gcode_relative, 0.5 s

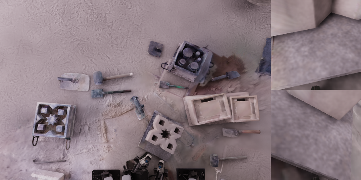R 81 -111 18, 72 -36 -59, -14 -91 38, 0. L 147 22 27, 66 -52 -54, -63 -78 -3, 0. Camera 463 191 1377, 12 -6 -99, 1 -100 6

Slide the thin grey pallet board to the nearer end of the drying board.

T1 G91 G1 X0.0 Y2.1 Z1.5 A1.3 B0.6 C0.8 S0.0
T2 G91 G1 X-1.3 Y-1.4 Z-0.5 A-0.7 B-0.1 C-0.8 S0.0
